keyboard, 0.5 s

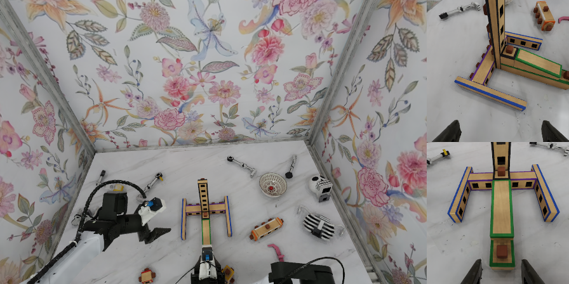R -40 801 234, -7 46 89, 100 4 6, 38. L -190 740 344, 73 58 37, 42 5 -91, 80. Camera 866, -2 72 70, 100 2 0

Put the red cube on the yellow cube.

R> x1 L> a16 f10 s12 k19 q13 j3
